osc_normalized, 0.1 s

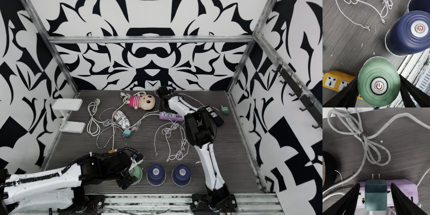R 531 -117 52, 47 -10 -88, -18 -98 2, 65. L 117 82 99, 27 -39 -88, -82 -57 0, 81. Camera -124 -55 883, 63 -1 -78, -1 -100 1

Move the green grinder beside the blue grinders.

[0.000, 0.000, 0.000, 0.000, 0.000, 0.000, -0.34, 0.000, 0.000, 0.000, 0.000, 0.000, 0.000, -0.57]
